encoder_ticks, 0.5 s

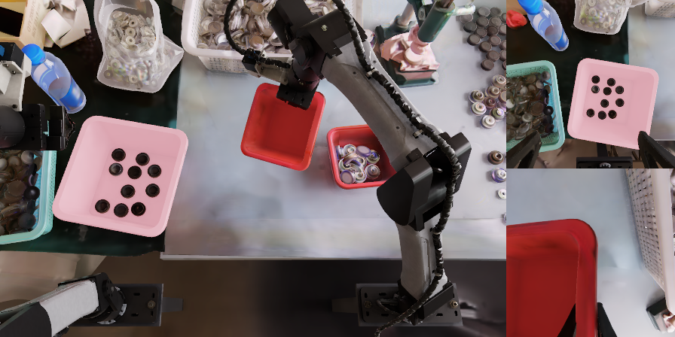R joints 31 126 128 -79 2 -37, 407 -71 176, 20 9 -98, 91 -38 16, 16. L joints 12 77 97 -85 5 12, 268 352 312, 44 0 -90, -2 -100 -1, 93. Camera -2 9 863, 34 0 -94, 0 -100 -1
2402,3483,3505,1146,2071,1629,16,2183,2920,3152,1081,2105,2187,93

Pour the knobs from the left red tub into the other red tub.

2387,3524,3417,1345,1827,1682,0,2183,2920,3152,1081,2105,2187,93
